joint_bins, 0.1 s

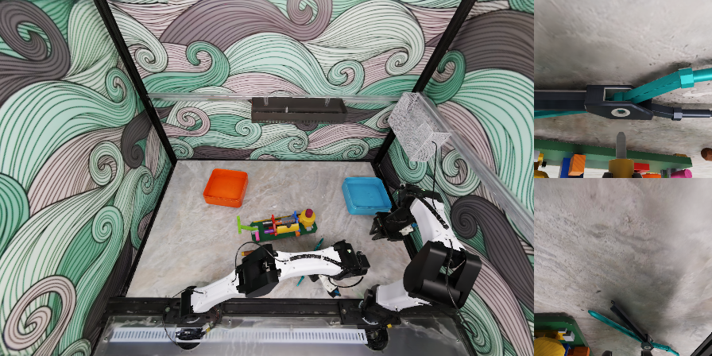R joints -20 86 69 -79 -15 62, 226 -343 137, 1 28 -96, -99 -11 -4, 18. L joints -79 141 128 -89 -27 63, 153 -103 70, 43 28 -86, -56 83 -1, 13. Camera -135 54 887, 65 0 -76, 1 -100 1

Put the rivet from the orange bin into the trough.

128 128 128 128 128 128 46 128 128 128 128 128 128 0
